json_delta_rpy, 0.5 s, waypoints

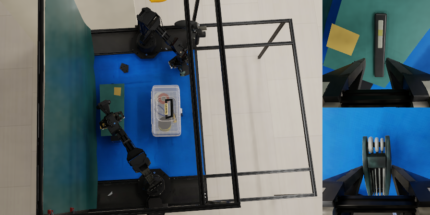R -209 -300 52, 2 -1 -100, 95 32 1, 42. L 231 71 135, 4 -10 -99, -90 -43 0, 30. Camera -38 548 2556, -1 -22 -98, -100 6 0

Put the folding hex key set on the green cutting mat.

{"right": {"position": {"x": 42.4, "y": 24.3, "z": 47.3}, "rotation": {"roll": 0.0, "pitch": 0.1, "yaw": -0.4}, "grip": 0.00}, "left": {"position": {"x": -19.2, "y": 50.4, "z": 21.7}, "rotation": {"roll": 0.1, "pitch": 0.1, "yaw": -0.3}, "grip": 0.76}}
